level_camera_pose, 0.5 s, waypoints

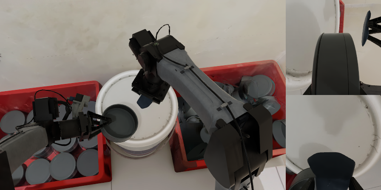R 15 595 289, -11 99 4, 89 12 -45, 47. L -120 635 208, 90 33 27, 33 -94 7, 43. Camera 718, 0 90 44, 100 0 0
R504649322489599504589512455047 L470659302590533527533406507043

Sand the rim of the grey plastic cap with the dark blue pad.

R494674331501600498600499501004 L468657300591532528533406501000
